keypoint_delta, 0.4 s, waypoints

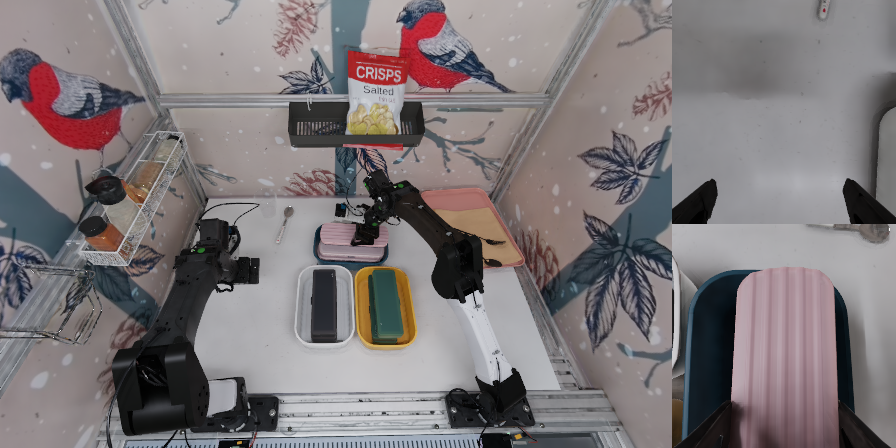R 64 770 610, -49 86 11, 9 -8 99, 74. L -262 728 432, 0 91 42, 100 -1 3, 91. Camera 882, 0 77 64, 100 -1 0

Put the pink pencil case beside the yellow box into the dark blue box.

R493504495502494533494503453 L500498499505501500496501501
